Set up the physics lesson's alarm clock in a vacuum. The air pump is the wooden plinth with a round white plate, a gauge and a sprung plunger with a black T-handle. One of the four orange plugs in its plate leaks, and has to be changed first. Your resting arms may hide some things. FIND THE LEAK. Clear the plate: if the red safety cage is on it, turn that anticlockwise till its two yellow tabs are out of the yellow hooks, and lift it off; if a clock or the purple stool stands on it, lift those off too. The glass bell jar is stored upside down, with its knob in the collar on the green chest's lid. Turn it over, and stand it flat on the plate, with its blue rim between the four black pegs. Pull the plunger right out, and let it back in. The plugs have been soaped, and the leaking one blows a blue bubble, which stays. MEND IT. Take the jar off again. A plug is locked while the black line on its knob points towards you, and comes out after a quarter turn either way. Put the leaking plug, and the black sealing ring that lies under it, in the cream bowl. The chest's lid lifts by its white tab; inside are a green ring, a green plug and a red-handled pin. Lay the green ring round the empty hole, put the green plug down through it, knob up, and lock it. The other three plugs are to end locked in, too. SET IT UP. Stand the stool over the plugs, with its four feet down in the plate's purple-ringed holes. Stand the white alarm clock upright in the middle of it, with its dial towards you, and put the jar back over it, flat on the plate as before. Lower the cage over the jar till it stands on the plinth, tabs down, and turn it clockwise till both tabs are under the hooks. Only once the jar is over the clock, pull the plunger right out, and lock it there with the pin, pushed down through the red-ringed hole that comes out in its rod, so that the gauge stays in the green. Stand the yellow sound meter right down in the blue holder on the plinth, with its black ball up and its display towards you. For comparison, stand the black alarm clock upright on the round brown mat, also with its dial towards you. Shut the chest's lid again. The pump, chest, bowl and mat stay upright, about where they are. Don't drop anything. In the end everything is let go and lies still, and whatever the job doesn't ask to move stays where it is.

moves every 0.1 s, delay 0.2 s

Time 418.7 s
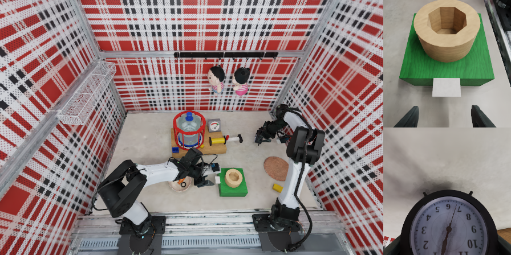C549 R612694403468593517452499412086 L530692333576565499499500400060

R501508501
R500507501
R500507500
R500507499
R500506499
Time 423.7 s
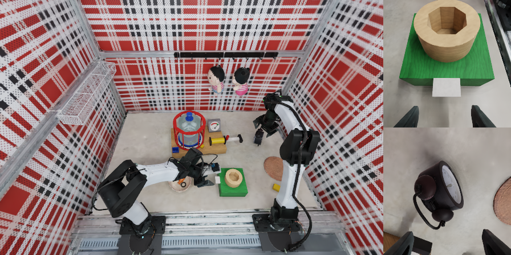C549 R607677398506599508558503418078 L530692333576565499499500400060

R501494509503475483500
R502498510503475483500
R504496509503482487500
R506494509504488490500
R507493510506492492500
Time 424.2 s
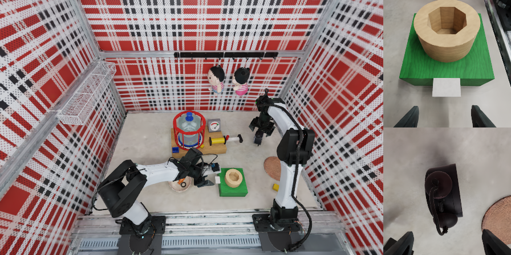C549 R605682398520598508581488443078 L530692333576565499499500400060

R506496508505494494500
R505497508504495494500
R504494509505496495500
R504495508505496495500
R504498507504496495500
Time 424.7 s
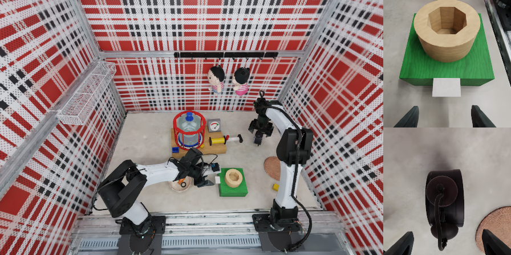C549 R606684399523597510585485449078 L530692333576565499499500400060

R503496506504497496500
R503492507504498496500
R502491506505499497500
R502491505504500497500
R502491505504500497500
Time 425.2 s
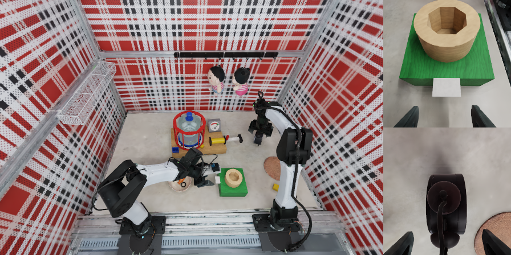C549 R607686400524596511586483452078 L530692333576565499499500400060

R502491504504500497500
R501491504504500497500
R500492503503500498500
R500493502
R500493501
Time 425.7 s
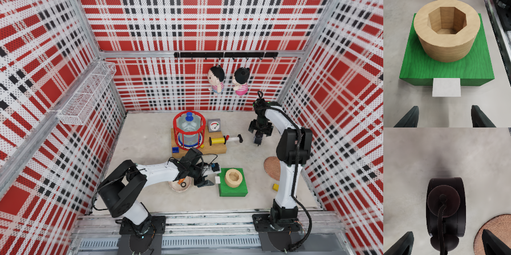C549 R607685401527596512586482452078 L530692333576565499499500400060

R501494500
R500495501
R500497500
hold
hold
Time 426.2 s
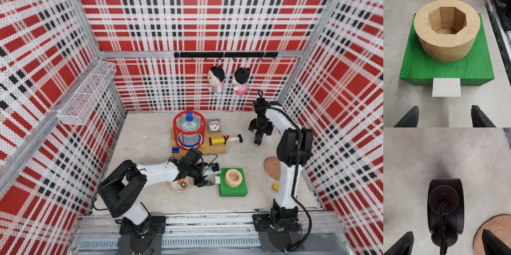C549 R607684401527595514586482452078 L530692333576565499499500400060

hold
R501507503
R503513506
R503514506
R504519505
R504523503
R504525501
R504526500497500501500
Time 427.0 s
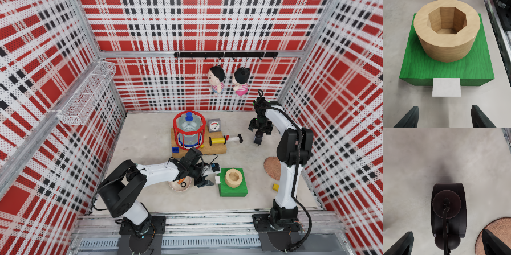C549 R607684403527595517586484451078 L530692333576565499499500400060

R505526500496500500500
R505527500496500500500
R505525500496499500500
R505527499496499500500
R505527498495500501500
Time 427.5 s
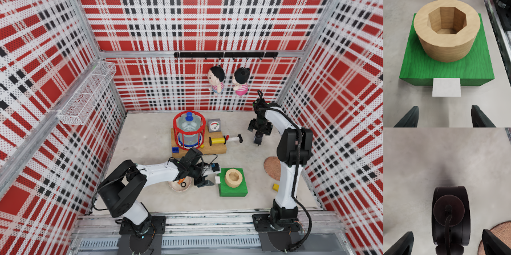C549 R608686404527594518586484451078 L530692333576565499499500400060

R505524498495500501500
R504522499496500501500
R503522498495500501500
R502522498495500501500
R502522497495499501500
